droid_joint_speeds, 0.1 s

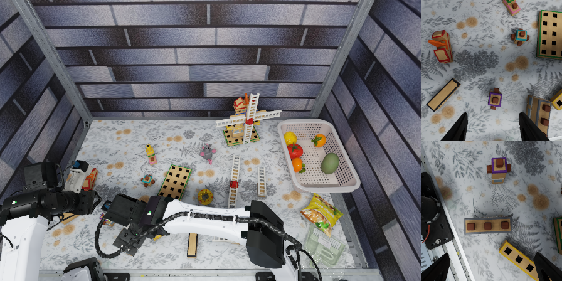R joints 77 114 101 -48 5 8, 129 178 145, 19 46 -87, 92 -39 0, 92. L joints 16 52 57 -67 14 22, 211 324 190, 51 -10 -86, -17 -99 2, 57. Camera -120 -59 874, 64 0 -77, 0 -100 0

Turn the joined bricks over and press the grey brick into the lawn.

[-0.02, 0.04, -0.04, 0.11, -0.04, -0.03, 0.00, 0.00, 0.00, 0.00, 0.01, 0.00, -0.01, 0.39]
